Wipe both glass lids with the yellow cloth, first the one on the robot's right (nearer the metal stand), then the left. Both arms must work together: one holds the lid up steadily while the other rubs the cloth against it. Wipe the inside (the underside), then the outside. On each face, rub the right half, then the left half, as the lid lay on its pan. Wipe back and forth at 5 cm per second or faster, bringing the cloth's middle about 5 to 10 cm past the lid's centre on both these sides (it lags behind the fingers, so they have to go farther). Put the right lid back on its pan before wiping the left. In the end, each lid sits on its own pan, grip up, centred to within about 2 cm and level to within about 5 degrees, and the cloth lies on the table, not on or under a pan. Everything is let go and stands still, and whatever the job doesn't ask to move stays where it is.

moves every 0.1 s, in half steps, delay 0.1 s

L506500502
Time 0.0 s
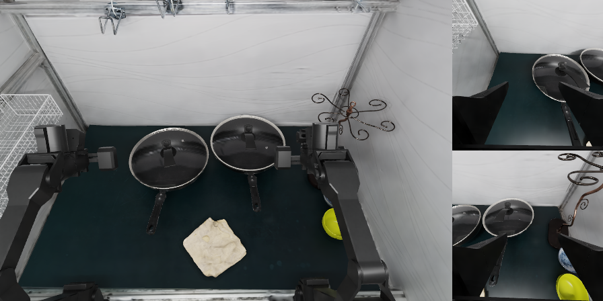C550 R555652377500563578600499501087 L402650374498562578600498503086

L524504504496506499500
L550506507491514496500
L577510508486520496500
L599514506482524495500
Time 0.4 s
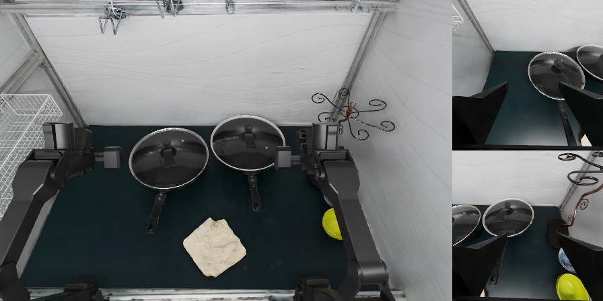C550 R555652377500563578600499501086 L408651375503566575600497498086

L619518498479528496500
L636520487476530496500
L649522474474532499500
L656526457472536503500
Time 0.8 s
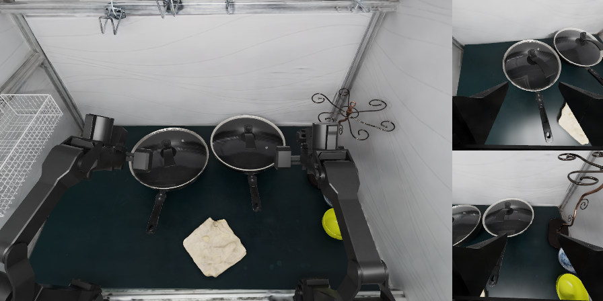C550 R555652377500563578600499501086 L433656374519577562598493479086

L658528439472538506500
L658532422472538510500
L650532405472536513500
L640530391476536515500
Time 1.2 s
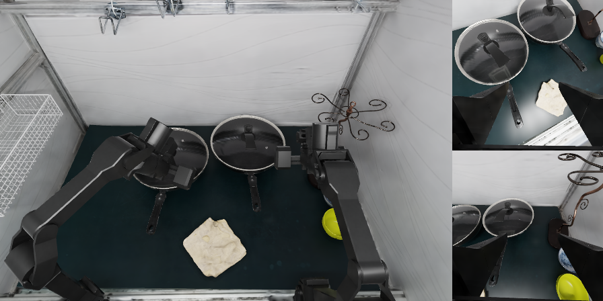C550 R555652377500563578600499501086 L465662361527588539590491457086

L625532381479534517500
L608532377482532519500
L589528377485530519500
L570524383489528517500
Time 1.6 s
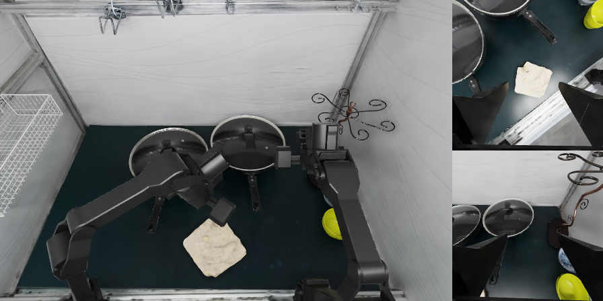C550 R555652377500563578600499501086 L489668337522596520578495438086

L554522397492524516500
L540518414496518514500
L526512436498514511500
L514506461498508506500
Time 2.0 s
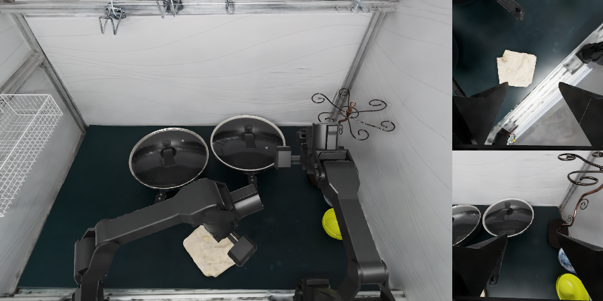C550 R555652377500563578600499501086 L499673318514598512568499427086

L506500484
hold
hold
hold
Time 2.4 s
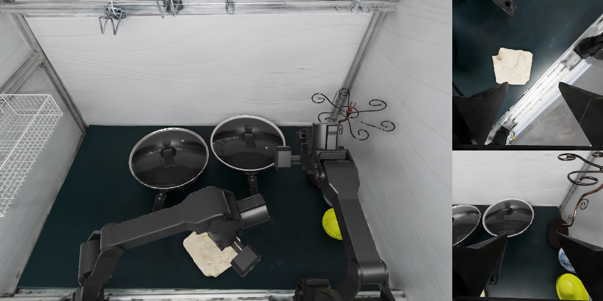C550 R555652377500563578600499501086 L500673315512599511566500425086

hold
L504512501500502500460
L507520504500502500460
L507530504500502500469
L508528503500502500491
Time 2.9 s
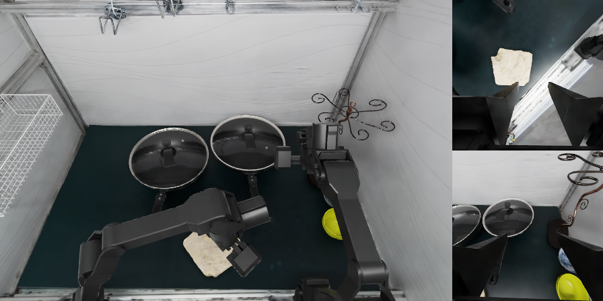C550 R555652377500563578600499501086 L501676315512599511566500425041

L508528503499502502508
L506528502
L503530502
L505530503500504500500
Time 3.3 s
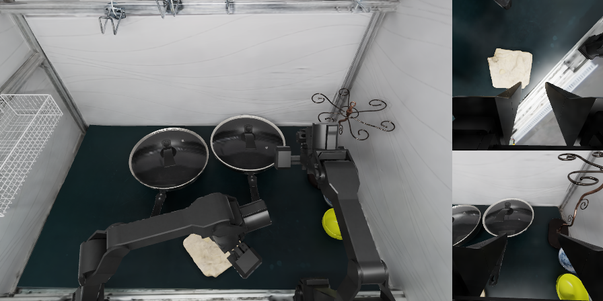C550 R555652377500563578600499501086 L502682316512599510565500424040

L504528501
L503528502
L502530501
L502530501499502502500
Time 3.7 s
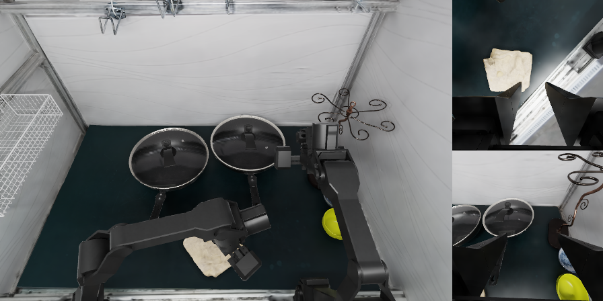C550 R555652377500563578600499501086 L502687316512599510564500423040

L502530501
L502530501
L501530503502502501500
L500530500
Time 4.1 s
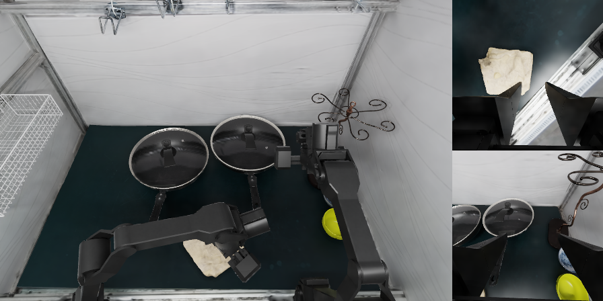C550 R555652377500563578600499501086 L503693316511599510564500423040

L498528499499504502500
L497530501
L497530501
L498532499
